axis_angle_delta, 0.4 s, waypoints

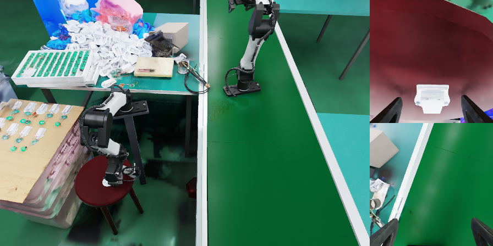R 280 -349 311, 48 2 -88, 2 -100 -1, 94. L -205 439 -261, 4 28 -96, -100 10 -2, 75. Camera -878 268 867, 63 -19 -75, -27 -96 2

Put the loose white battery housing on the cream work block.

right position: 0.0 0.0 0.0
left position: 0.2 -0.1 0.0; rotation: -0.68 -0.74 -0.06 0.4; gripper: 7.5
